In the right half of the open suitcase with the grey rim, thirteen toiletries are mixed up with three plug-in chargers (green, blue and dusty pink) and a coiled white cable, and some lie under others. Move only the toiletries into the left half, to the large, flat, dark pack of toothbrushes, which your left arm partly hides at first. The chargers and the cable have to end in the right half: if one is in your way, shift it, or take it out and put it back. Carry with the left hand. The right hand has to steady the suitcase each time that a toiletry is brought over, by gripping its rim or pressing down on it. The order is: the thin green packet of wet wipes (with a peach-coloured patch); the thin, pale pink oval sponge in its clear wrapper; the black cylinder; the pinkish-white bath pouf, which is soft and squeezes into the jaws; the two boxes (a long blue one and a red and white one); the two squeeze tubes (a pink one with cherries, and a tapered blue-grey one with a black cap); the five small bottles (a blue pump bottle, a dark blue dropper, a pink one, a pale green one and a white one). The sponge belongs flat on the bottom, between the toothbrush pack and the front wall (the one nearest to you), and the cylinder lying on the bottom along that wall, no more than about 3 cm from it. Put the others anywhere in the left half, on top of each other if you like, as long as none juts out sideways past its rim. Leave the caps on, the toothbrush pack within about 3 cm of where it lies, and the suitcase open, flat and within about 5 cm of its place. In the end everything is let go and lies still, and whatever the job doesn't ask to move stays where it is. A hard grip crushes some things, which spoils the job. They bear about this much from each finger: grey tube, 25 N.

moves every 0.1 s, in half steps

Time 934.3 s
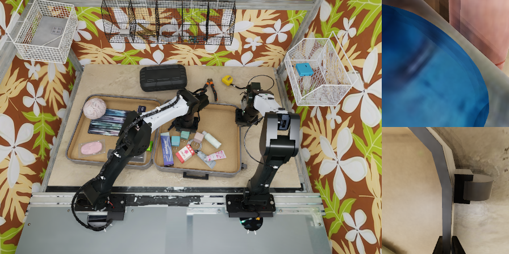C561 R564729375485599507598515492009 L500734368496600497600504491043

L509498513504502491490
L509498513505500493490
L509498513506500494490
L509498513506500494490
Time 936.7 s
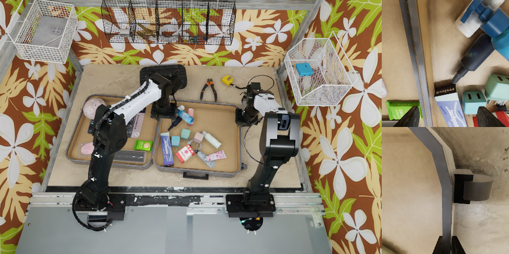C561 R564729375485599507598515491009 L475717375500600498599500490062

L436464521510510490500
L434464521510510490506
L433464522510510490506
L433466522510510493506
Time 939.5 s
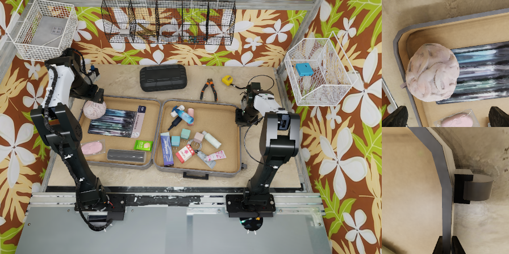C561 R564729375485599507598515491009 L395705393503599513597500475087

L478496514
L473496517
L466496518505498497500
L460496519508496498500
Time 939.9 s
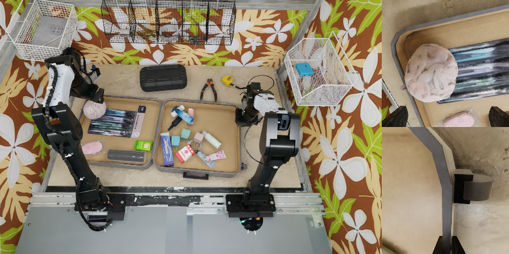C561 R564729375485599507598515491009 L396704393504599512596499471087

L455496517508494498500
L450494520508494498500
L451496519508492498500
L450496522511490499500
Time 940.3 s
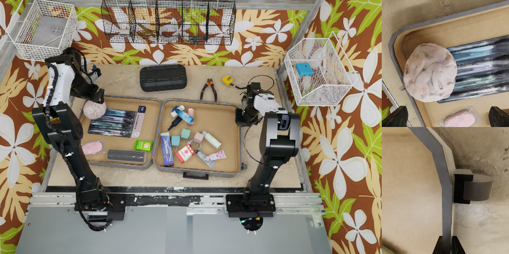C561 R564729375485599507598515491009 L396705393505599510595498469087

L500500500500500500500
L500500500
hold
hold
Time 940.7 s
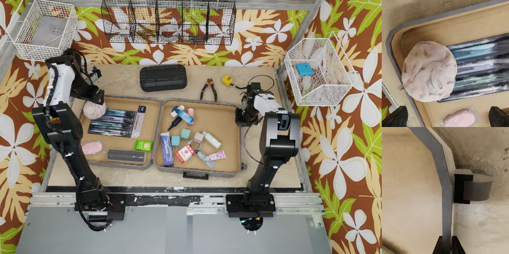C561 R564729375485599507598515491009 L396706392505599509595498469087

L496496502
L497496504
L497496504
L491508505507508512500
L485520506512516523500
L480526506514524535500
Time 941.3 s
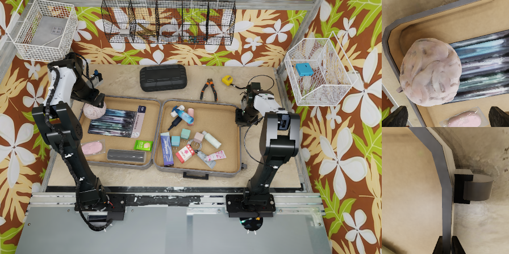C561 R564729375485599507598515491009 L394711390500600508594502465087

L482516517521530543500
L481508528524528541500
L487510534524526537500
L487514539520518525500
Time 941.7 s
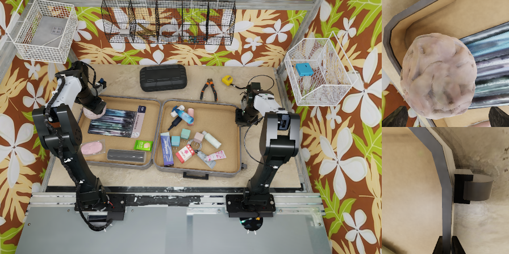C561 R564729375485599507598515491009 L391717390486598514587519454087

L488516536516512517500
L492512536512506510500
L498508526510504506500
L501516520505504504500
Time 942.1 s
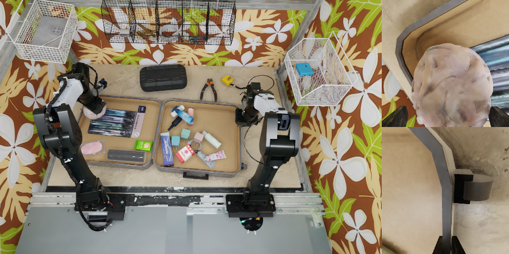C561 R564729375485599507598515491009 L389719393482596520585526453087

L504524512
L504524512
L504530512
L504532512
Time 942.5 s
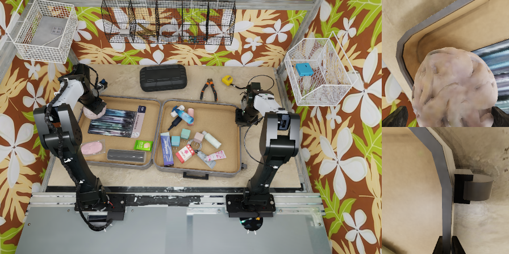C561 R564729375485599507598515491009 L389720395481596522584527453087

L506534511
L506530508
L506524506
L506518506
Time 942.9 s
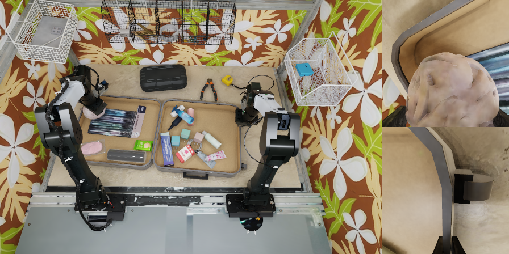C561 R564729375485599507598515491009 L388722395481596521584527452087

L507516505
L506516503
L506518503
L506516503
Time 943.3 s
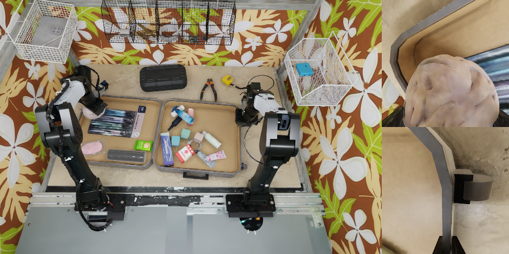C561 R564729375485599507598515491009 L388724395481596521584527452087

L504510503
hold
hold
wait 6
L500498500500500500495
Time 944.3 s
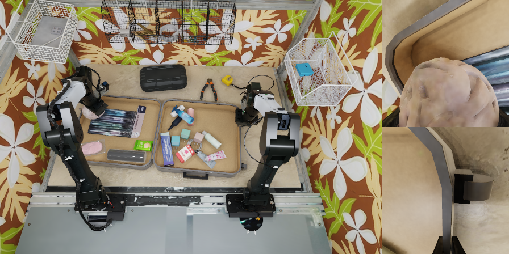C561 R564729375485599507598515491009 L388725396480596520583527452086

L500498500500500500495
L500498500500500500492
L500498500500500500492
L500498500500500500492
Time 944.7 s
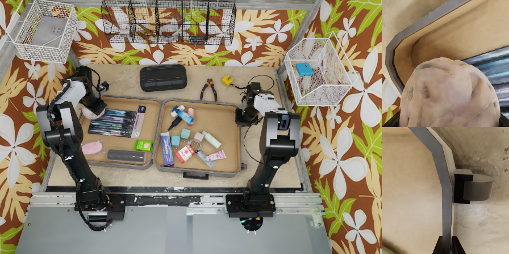C561 R564729375485599507598515491009 L388725396480596520583527452078

L500498500500500500492
L500498500500500500492
L500498500500500500495
L500498500500500500495
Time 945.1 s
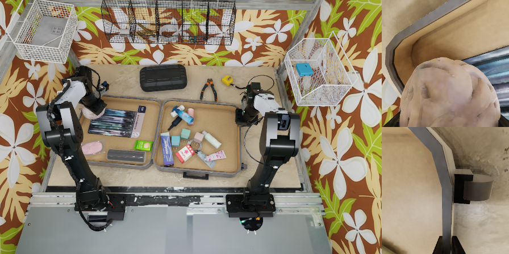C561 R564729375485599507598515491009 L388725396480596520583527452076

L500498500500500500506
hold
hold
hold
L508482498
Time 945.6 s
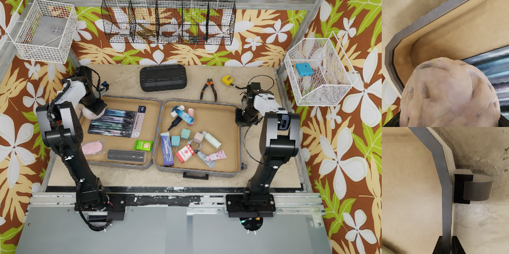C561 R564729375485599507598515491009 L388725395480596520583527452076

L516466496
L531462495
L540460494
L533464494504496498500
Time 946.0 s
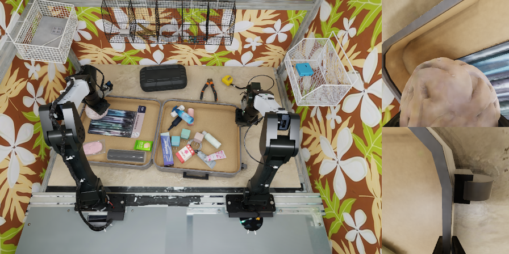C561 R564729375485599507598515491009 L394724395481597517582525449076

L527470495506494499500
L519474497509494500500
L517476498509494500500
L517480498509494500500
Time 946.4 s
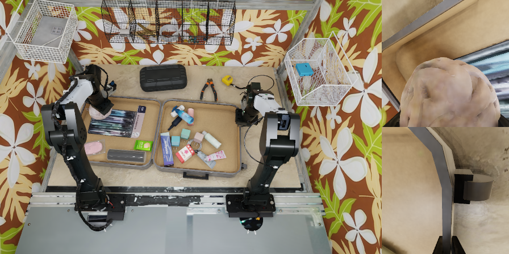C561 R564729375485599507598515491009 L398723394482597517583524449076

L512488496509494500500
L504494495507494501500
L501496497508496502500
L500498500510496502500
